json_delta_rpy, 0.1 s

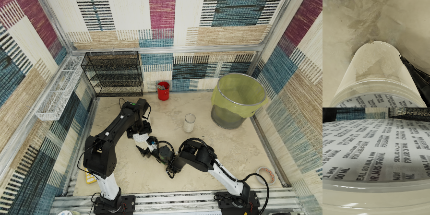R 313 178 47, 65 76 0, 76 -65 0, 82. L 315 182 126, 0 0 -100, 24 -97 0, 85. Camera -109 59 905, 62 0 -78, -3 -100 -2

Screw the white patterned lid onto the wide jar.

{"right": {"position": {"x": -0.4, "y": 0.5, "z": -0.1}, "grip": 0.44}, "left": {"position": {"x": 0.5, "y": 0.5, "z": 0.0}, "rotation": {"roll": 0.2, "pitch": -0.1, "yaw": 0.2}, "grip": 0.47}}
